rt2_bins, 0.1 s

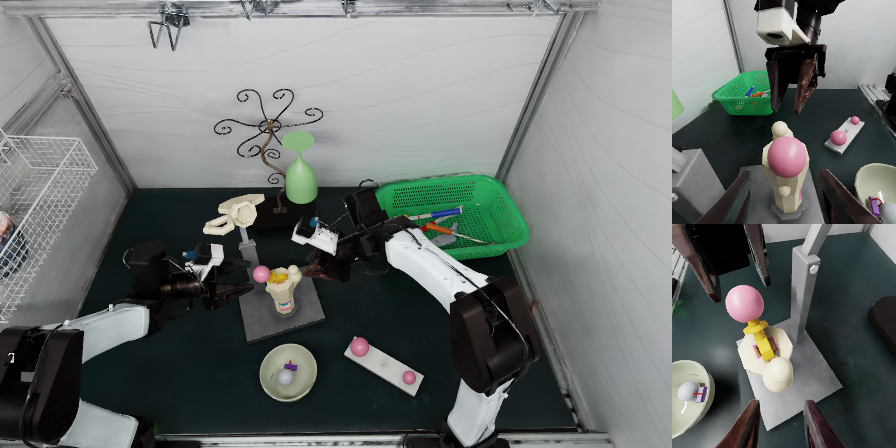R 335 -12 185, 9 78 -62, 99 -13 -3, 35. L 305 120 190, 24 -97 -11, -97 -24 -4, 53. Camera -140 -65 878, 65 0 -76, -1 -100 0

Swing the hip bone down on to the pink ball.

0 128 128 128 128 128 128 161 129 135 133 123 138 134 107
